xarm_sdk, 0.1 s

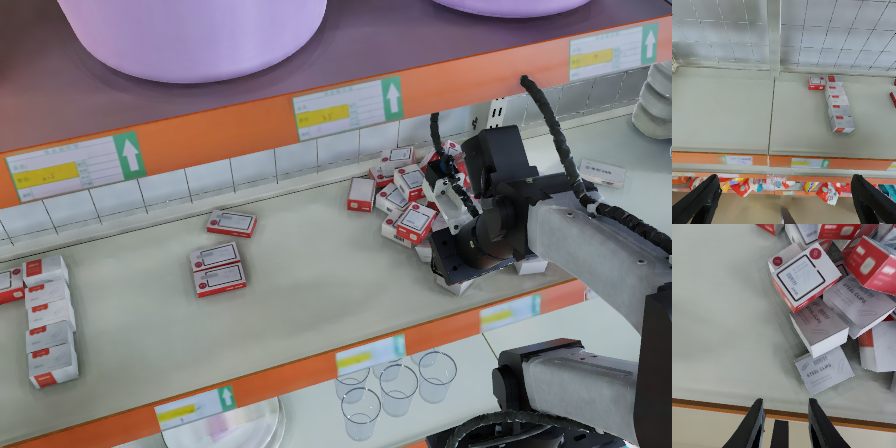R 221 -312 80, 49 7 -87, 10 -100 -3, 33. L 109 354 239, 85 0 -53, 2 -100 4, 93. Camera -244 3 737, 64 -22 -73, -33 -94 0
right.set_servo_cartesian([221.5, -311.9, 80.5, -178.4, -29.3, 4.7])
right.set_gripper_position(301)
left.set_servo_cartesian([109.2, 354.0, 238.6, 175.7, -58.1, 5.0])
left.set_gripper_position(850)

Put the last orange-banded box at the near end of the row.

right.set_servo_cartesian([222.8, -358.8, 79.7, -181.9, -39.2, 11.1])
right.set_gripper_position(273)
left.set_servo_cartesian([109.2, 354.1, 238.6, 175.7, -58.1, 5.0])
